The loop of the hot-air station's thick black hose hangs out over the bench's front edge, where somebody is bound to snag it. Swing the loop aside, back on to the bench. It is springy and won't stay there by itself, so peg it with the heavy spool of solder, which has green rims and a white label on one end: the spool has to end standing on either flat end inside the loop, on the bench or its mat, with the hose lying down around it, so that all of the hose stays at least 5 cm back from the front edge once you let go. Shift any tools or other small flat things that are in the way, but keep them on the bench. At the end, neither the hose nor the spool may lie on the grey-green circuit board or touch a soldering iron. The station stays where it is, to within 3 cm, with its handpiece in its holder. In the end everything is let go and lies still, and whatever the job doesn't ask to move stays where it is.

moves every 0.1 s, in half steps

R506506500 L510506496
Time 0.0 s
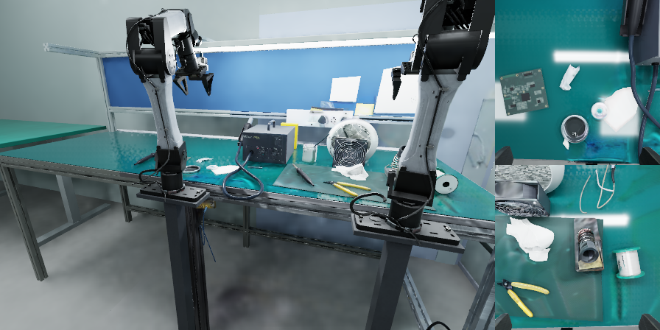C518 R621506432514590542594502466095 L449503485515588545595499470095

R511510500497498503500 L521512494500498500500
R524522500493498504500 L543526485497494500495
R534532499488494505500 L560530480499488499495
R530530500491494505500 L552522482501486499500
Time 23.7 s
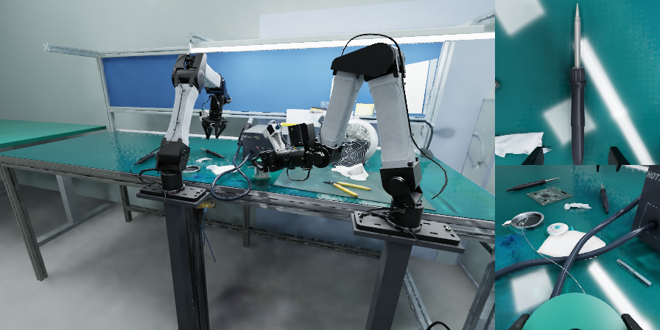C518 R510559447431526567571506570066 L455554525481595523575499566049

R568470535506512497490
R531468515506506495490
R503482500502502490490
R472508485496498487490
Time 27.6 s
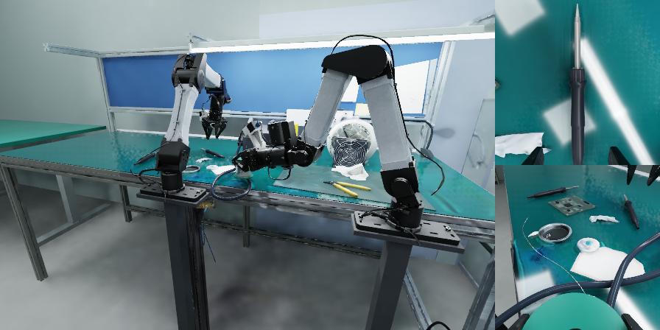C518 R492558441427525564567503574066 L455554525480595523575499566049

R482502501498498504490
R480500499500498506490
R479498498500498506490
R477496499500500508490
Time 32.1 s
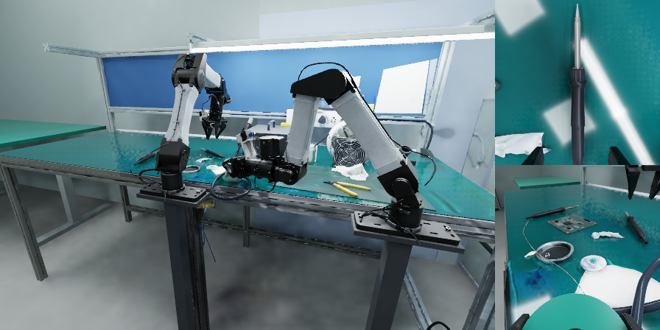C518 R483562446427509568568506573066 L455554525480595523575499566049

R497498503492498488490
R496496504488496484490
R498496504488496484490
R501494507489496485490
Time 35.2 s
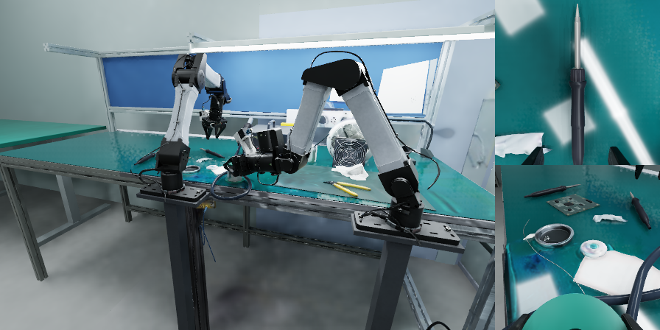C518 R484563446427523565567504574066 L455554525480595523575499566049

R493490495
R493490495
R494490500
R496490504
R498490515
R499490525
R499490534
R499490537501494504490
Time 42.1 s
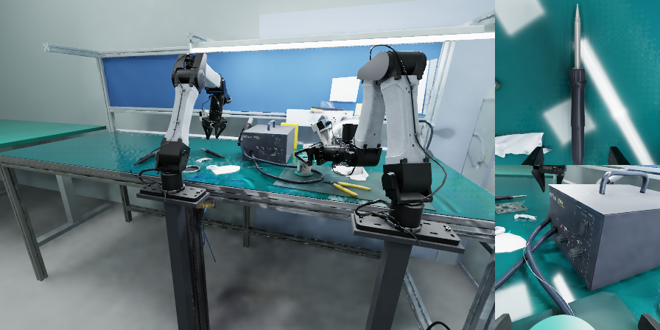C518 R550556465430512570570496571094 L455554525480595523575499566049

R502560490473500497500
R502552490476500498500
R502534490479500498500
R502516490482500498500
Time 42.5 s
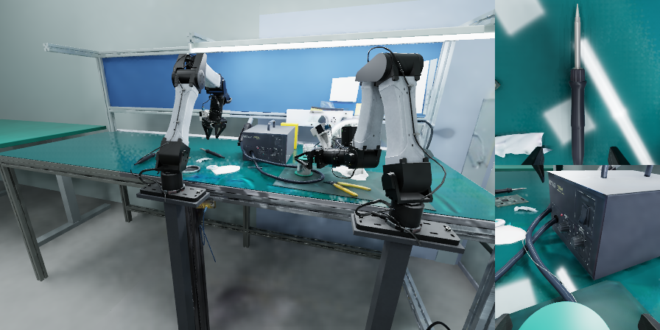C518 R550560464430517569570500571094 L455554525480595523575499566049

R506488489485502498500
R508456488486502497500
R513442482482506489500
R519450474471508483500
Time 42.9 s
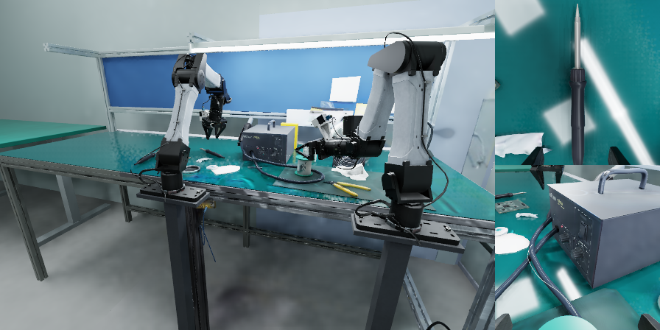C518 R551550464431519570571500570094 L455554525480595523575499566049

R527470470457512474500
R531490463446516468500
R536504456439518464500
R539514448435520462500
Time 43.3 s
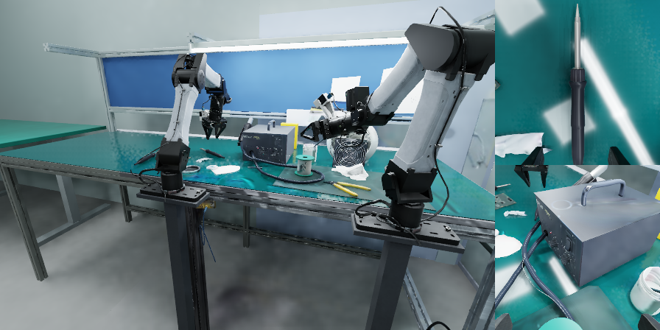C518 R556537463441534573577499563094 L455554525480595523575499566049

R536518442435518462500
R535516438436516463500
R531518439446512468500
R526518443454510474500
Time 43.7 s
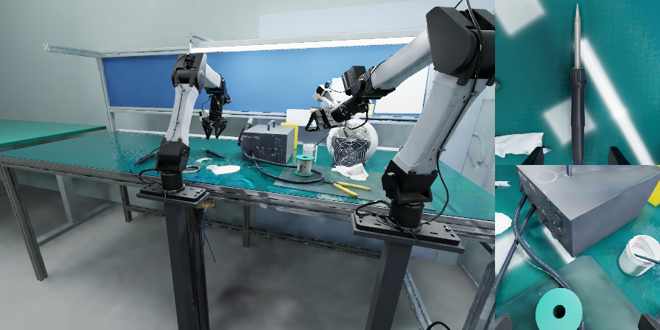C518 R560534459454557568583501556094 L455554525480595523575499566049

R519524450467506482500
R512520459478502488500
R506512468485498492500
R501502475492496494500
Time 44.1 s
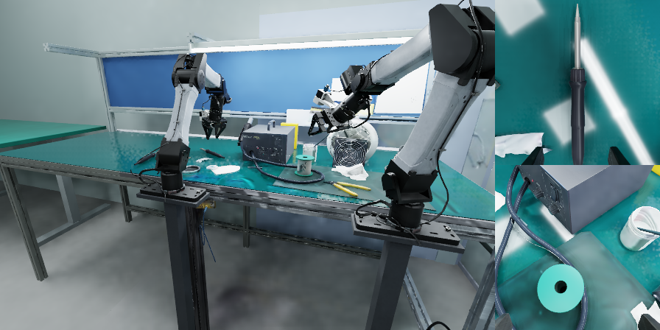C518 R562537455459567562584502554094 L455554525480595523575499566049

R498496480494496497500
R498494483
R499492487
R498492491
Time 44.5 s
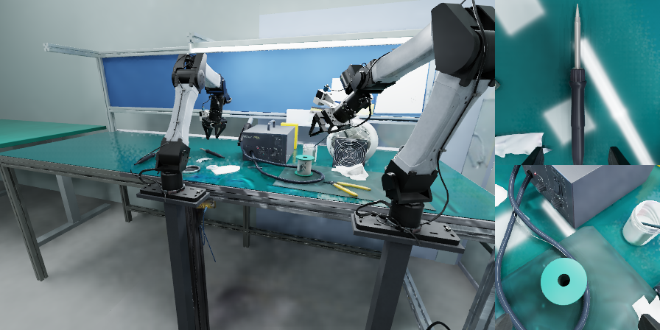C518 R562537453459568560584502554094 L455554525480595523575499566049

R499494496
hold
hold
hold
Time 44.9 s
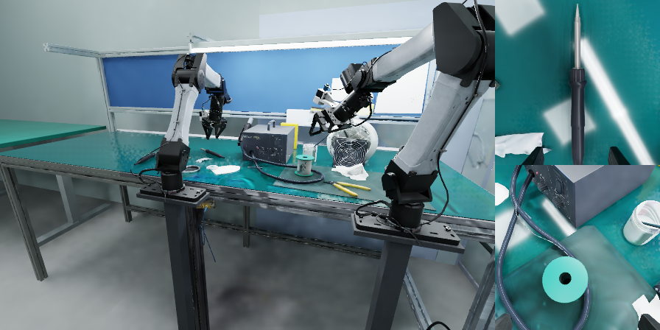C518 R562536453459569560584502555094 L455554525480595523575499566049

hold
hold
hold
hold
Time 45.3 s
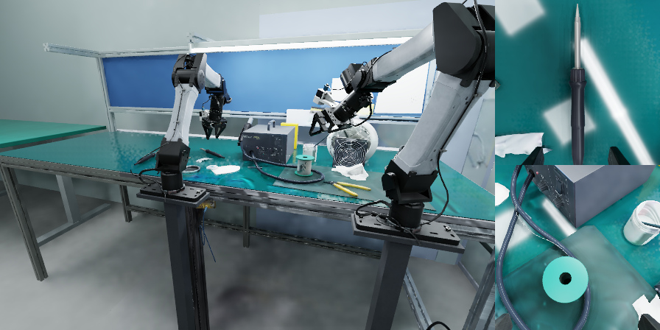C518 R562536453459569560584502555094 L455554525480595523575499566049

hold
hold
hold
hold
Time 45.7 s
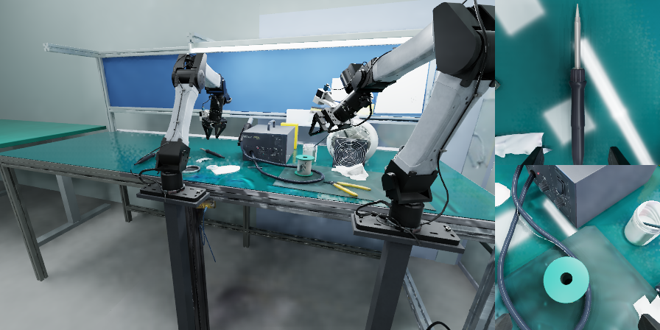C518 R562536453459569560583502555094 L455554525480595523575499566049

hold
hold
hold
hold
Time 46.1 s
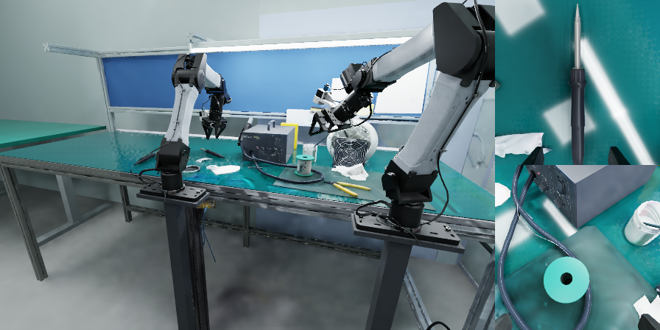C518 R562536453459569560583502555094 L455554525480595523575499566049

done
